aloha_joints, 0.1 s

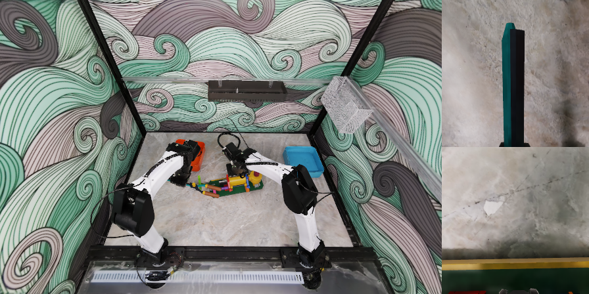R joints 40 122 96 -48 9 27, 382 -22 69, 33 6 -94, 20 -98 0, 16. L joints -20 94 79 -76 -13 -97, 280 238 142, 7 23 -97, 97 -25 1, 12. Camera -135 54 887, 65 0 -76, 1 -100 1
[-0.356, 1.645, 1.379, -1.334, -0.235, -1.688, 0.12, 0.699, 2.124, 1.679, -0.838, 0.155, 0.473, 0.17]

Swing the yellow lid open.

[-0.356, 1.645, 1.379, -1.334, -0.235, -1.688, 0.00, 0.750, 1.916, 1.464, -0.651, 0.267, 0.491, 0.15]
